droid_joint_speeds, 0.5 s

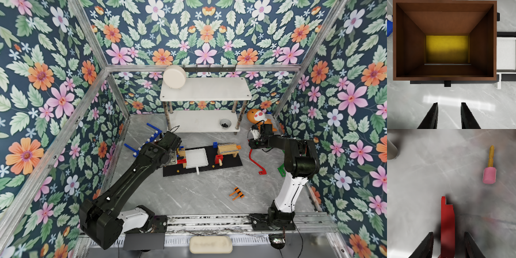R joints -5 114 66 -12 -7 -11, 457 -327 18, 49 8 -87, 15 -99 0, 37. L joints -30 70 66 -64 -14 -35, 254 206 203, 43 5 -90, 13 -99 1, 29. Camera -125 84 908, 63 -1 -78, -2 -100 0

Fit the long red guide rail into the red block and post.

[0.00, 0.01, 0.02, -0.03, 0.00, 0.01, 1.00, 0.00, 0.00, 0.00, 0.00, 0.00, 0.00, 0.68]
